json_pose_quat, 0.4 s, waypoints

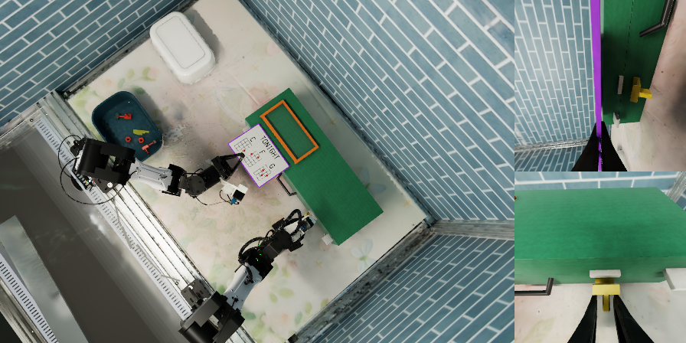R 417 -282 66, 84 -5 -53, -6 -100 0, 21. L 390 -2 120, 99 -8 -11, -11 0 -99, 4. Camera 307 -181 1269, 8 10 -99, 77 -64 0
{"right": {"position": [0.417, -0.282, 0.066], "rotation": [0.013, 0.875, -0.027, 0.483], "gripper": 0.021}, "left": {"position": [0.390, -0.002, 0.120], "rotation": [0.452, -0.506, 0.545, -0.492], "gripper": 0.004}}

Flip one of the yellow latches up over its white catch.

{"right": {"position": [0.429, -0.283, 0.068], "rotation": [0.014, 0.877, -0.027, 0.480], "gripper": 0.020}, "left": {"position": [0.393, 0.001, 0.113], "rotation": [0.460, -0.505, 0.548, -0.483], "gripper": 0.000}}
